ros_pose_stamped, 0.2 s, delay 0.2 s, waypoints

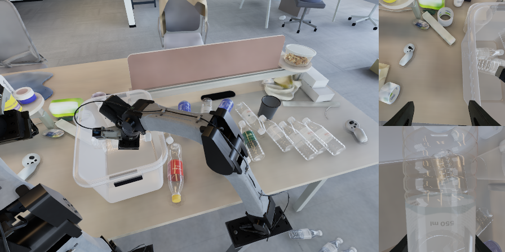R 378 155 150, 44 27 -85, 90 -16 41, 57. L 305 387 340, 54 3 -84, 6 -100 0, 69. Camera -115 45 719, 65 -18 -74, -26 -97 0
right_pose: {position: {x: 0.3785, y: 0.1553, z: 0.1495}, orientation: {x: 0.715, y: 0.645, z: 0.265, w: 0.049}}
right_gripper: {position: 0.0569}
left_pose: {position: {x: 0.3050, y: 0.3871, z: 0.3395}, orientation: {x: -0.958, y: -0.031, z: -0.284, w: 0.007}}
left_gripper: {position: 0.0695}

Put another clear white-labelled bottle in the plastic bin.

right_pose: {position: {x: 0.4038, y: 0.1588, z: 0.0567}, orientation: {x: 0.641, y: 0.733, z: 0.230, w: -0.005}}
right_gripper: {position: 0.0501}
left_pose: {position: {x: 0.3054, y: 0.3866, z: 0.3405}, orientation: {x: -0.958, y: -0.027, z: -0.284, w: 0.009}}
left_gripper: {position: 0.0693}
